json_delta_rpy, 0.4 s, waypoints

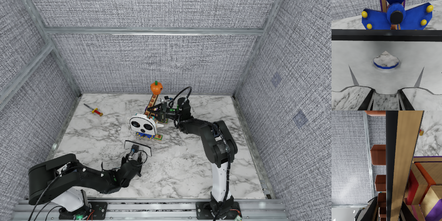R 419 18 206, 15 99 -1, -1 -1 -100, 26. L 253 86 50, 89 -17 -43, -24 -96 -11, 33. Camera -128 -60 869, 64 -1 -77, 0 -100 1

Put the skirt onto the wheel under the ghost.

{"right": {"position": {"x": 0.0, "y": 0.0, "z": 0.1}, "grip": 0.00}, "left": {"position": {"x": 23.0, "y": -23.7, "z": 14.6}, "rotation": {"roll": -6.5, "pitch": -3.8, "yaw": 0.2}, "grip": 0.00}}
